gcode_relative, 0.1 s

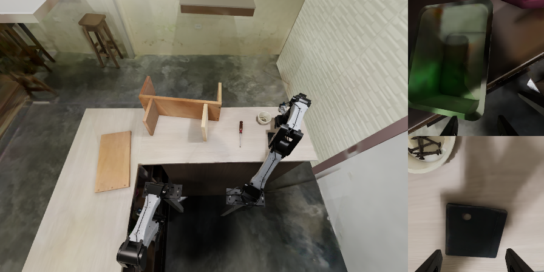R 416 -445 433, 5 -2 -100, 9 -100 3, 65. L -145 348 106, 2 61 -79, 89 -37 -26, 41. Camera -170 6 1317, 48 2 -88, 7 -100 2

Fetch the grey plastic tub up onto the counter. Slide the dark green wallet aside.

T1 G91 G1 X-0.6 Y0.4 Z-1.6 A0.0 B0.0 C0.0 S65.1
T2 G91 G1 X0.6 Y0.0 Z-0.8
